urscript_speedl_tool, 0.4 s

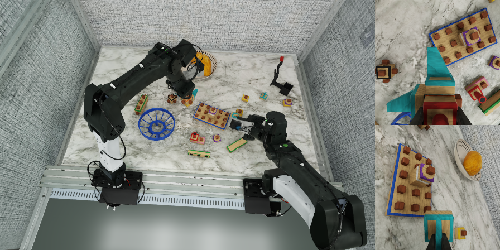R 215 746 414, -50 46 74, 31 -69 65, 5. L -3 682 493, 28 95 13, 66 -9 -75, 31. Camera 865, 0 89 46, 100 0 0

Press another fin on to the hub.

speedl(in_tool([0.169, -0.020, 0.098, -0.17, 0.69, -1.08]), a=5) # right
rq_move(255) # right
speedl(in_tool([0.000, 0.000, 0.000, 0.00, 0.00, 0.00]), a=5) # left
rq_move(255) # left
